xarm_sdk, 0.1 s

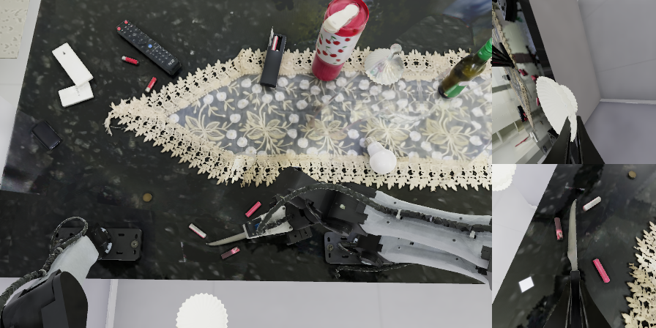R 41 -79 46, -13 56 -82, 94 32 7, 12. L -198 76 52, 54 -30 -78, -74 27 -62, 10. Camera -73 -24 886, 29 0 -96, 1 -100 1
right.set_servo_cartesian([41.2, -78.6, 45.9, 175.2, -34.7, 111.5])
right.set_gripper_position(113)
left.set_servo_cartesian([-198.1, 76.0, 51.8, -141.8, -4.4, -113.7])
left.set_gripper_position(89)

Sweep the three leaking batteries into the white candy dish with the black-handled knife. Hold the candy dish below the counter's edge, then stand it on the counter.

right.set_servo_cartesian([39.4, -62.9, 35.2, 172.1, -38.3, 115.9])
right.set_gripper_position(0)
left.set_servo_cartesian([-197.8, 46.6, 24.6, -140.4, -4.0, -115.6])
left.set_gripper_position(0)
